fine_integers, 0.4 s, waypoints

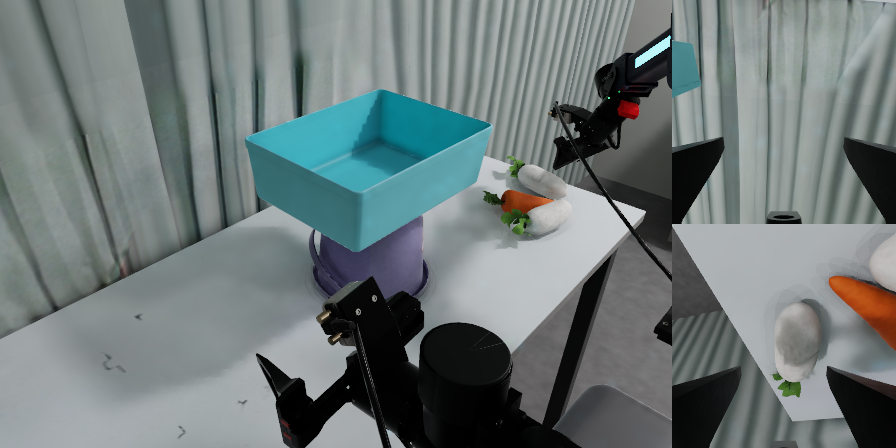R 384 -619 89, 44 -7 -90, 18 98 1, 75. L 246 265 259, 100 6 -4, -6 100 -7, 96. Camera -70 522 648, 61 -58 -54, -69 -72 -1
38390,-61901,8898,2412,26692,-395,7518,24570,26547,25917,-1000,16037,-82,9617

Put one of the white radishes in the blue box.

38413,-61918,8908,2417,26682,-418,7620,24572,26414,26088,-893,15972,-122,9660
